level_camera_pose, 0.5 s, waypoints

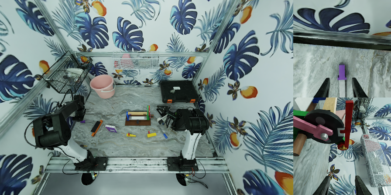R 102 692 440, -84 -1 54, 1 -100 1, 42. L -554 732 364, -50 87 -1, -10 -5 99, 37. Camera 808, 0 78 63, 100 0 0
R526673360416499554501400501042 L362683341450587499490495599037

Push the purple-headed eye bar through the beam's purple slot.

R526673360416499554501400500043 L360685342450587495490500599030
